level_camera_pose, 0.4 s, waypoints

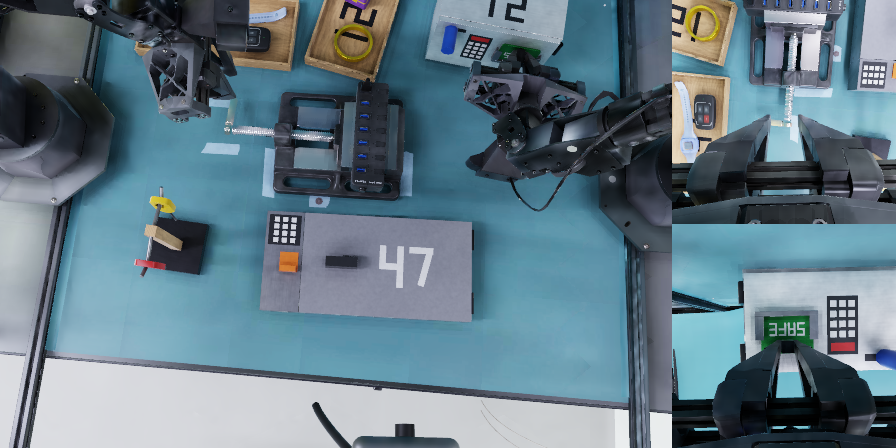R 270 698 381, 18 48 86, -98 0 20, 11. L -127 608 301, 42 91 1, 1 0 -100, 25. Camera 790, 1 98 20, 100 -1 0
R568674345518548586402500520011 L468652325542591501501500400025

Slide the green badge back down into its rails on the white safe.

R568675345517548586402500520030 L468652325542591501501501400024
